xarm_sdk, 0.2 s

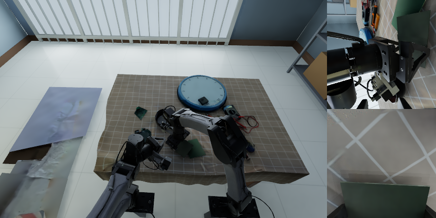R 295 19 23, -2 -1 -100, 79 -61 -1, 85. L 233 98 145, 65 -64 -42, -30 29 -91, 36. Camera -108 71 824, 63 4 -78, 5 -100 -1
right.set_servo_cartesian([294.9, 18.5, 22.5, -179.5, 1.1, 52.6])
right.set_gripper_position(782)
left.set_servo_cartesian([233.3, 97.7, 144.6, -114.8, 0.0, -134.5])
left.set_gripper_position(337)

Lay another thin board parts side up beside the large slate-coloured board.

right.set_servo_cartesian([301.2, 11.8, 56.7, -173.5, 3.1, 20.7])
right.set_gripper_position(665)
left.set_servo_cartesian([233.3, 97.7, 144.6, -114.7, 0.0, -134.5])
left.set_gripper_position(341)
